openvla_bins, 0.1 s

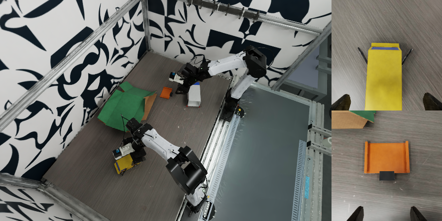R 81 -138 1080, -50 29 82, 31 -82 48, 56. L -183 230 842, -50 65 57, -50 -76 42, 92. Camera 944, 0 -50 -87

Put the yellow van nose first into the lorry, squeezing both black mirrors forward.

126 130 132 128 129 127 154 125 132 130 128 128 128 254
